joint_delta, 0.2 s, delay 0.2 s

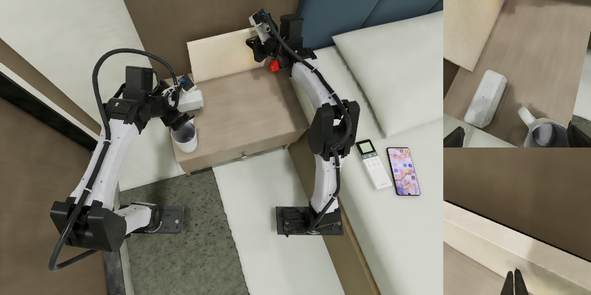R joints 13 132 116 -16 -29 -15, 604 -56 193, 62 64 -45, 71 -71 -2, 0. L joints -7 78 69 -45 25 42, 340 160 218, 47 -49 -73, -80 -58 -14, 92. Camera -28 37 881, 33 0 -95, 1 -100 0

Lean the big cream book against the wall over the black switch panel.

R502583656437506503500 L596298235534557468501
